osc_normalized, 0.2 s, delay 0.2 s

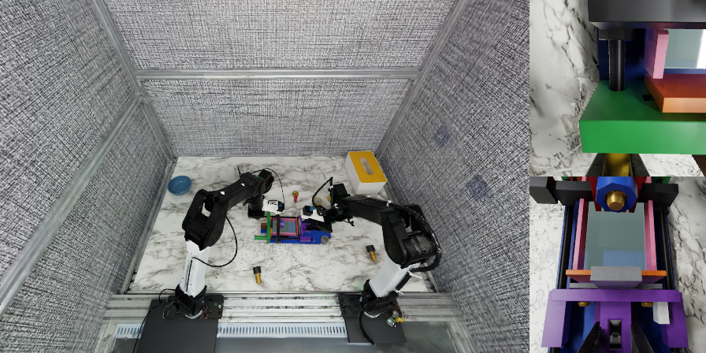R 291 -127 52, 2 69 -73, 100 -3 0, 22. L 345 89 43, 2 -3 -100, -100 2 -2, 16. Camera -138 52 897, 64 0 -77, 0 -100 -1

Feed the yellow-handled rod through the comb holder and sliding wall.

[0.000, 0.000, 0.000, 0.000, 0.000, 0.000, 1.00, -0.003, 0.001, 0.001, 0.002, 0.003, -0.002, 0.70]
